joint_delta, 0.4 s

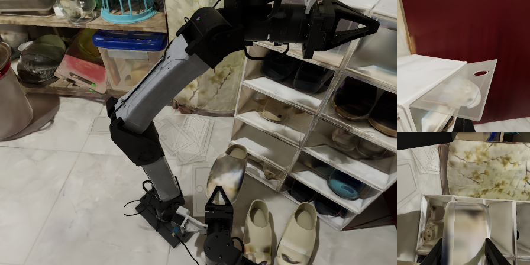R joints 97 116 58 53 58 -88, 83 183 173, 78 63 -5, 1 6 100, 49. L joints -29 81 122 -36 32 -4, 253 66 608, 48 -88 7, -88 -48 2, 0. Camera -196 5 786, 50 45 -74, 67 -74 0

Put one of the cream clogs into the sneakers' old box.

R449515522495445491489
